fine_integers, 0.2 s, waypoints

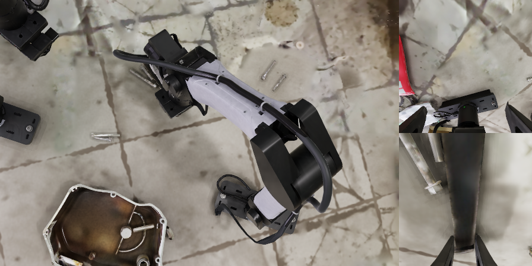R 168 -57 14, -2 -4 -100, 81 -58 1, 22. L 156 259 163, 1 -1 -100, -35 -94 0, 91. Camera -20 -8 874, 16 -14 -98, 32 -93 18
16817,-5703,1364,27690,14264,-598,2235,15628,25886,16297,30883,-5502,146,9100

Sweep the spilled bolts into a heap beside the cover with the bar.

13413,-3416,1660,25117,18247,-727,0,15614,25794,16299,30894,-5476,99,9178
